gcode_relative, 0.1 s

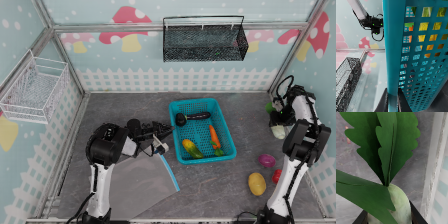R 460 -494 57, 15 -2 -99, -2 -100 2, 46. L 405 33 102, 23 -97 0, -1 0 -100, 12. Camera -121 48 887, 63 0 -78, 0 -100 0

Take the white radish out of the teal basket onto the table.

T1 G91 G1 X0.2 Y-0.3 Z-5.9 A-0.1 B0.3 C0.0 S39.9
T2 G91 G1 X0.0 Y0.0 Z0.0 A0.0 B0.0 C0.0 S2.4
